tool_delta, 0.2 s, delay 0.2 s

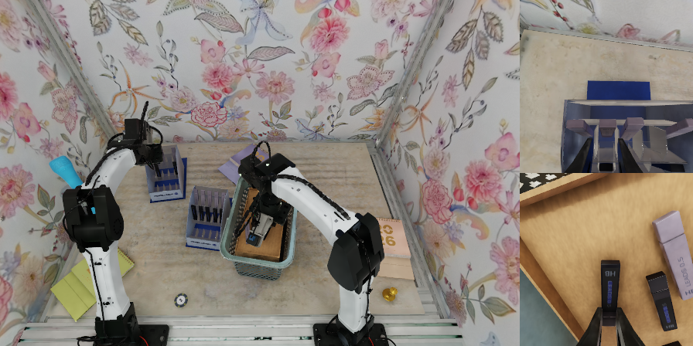R 24 718 394, 1 100 1, -90 0 44, 12. L -403 757 696, -8 79 61, 99 -1 15, 22. Camera 884, -1 78 63, 100 1 0

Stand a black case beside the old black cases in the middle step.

R499500497500500500495 L512501497500504500498
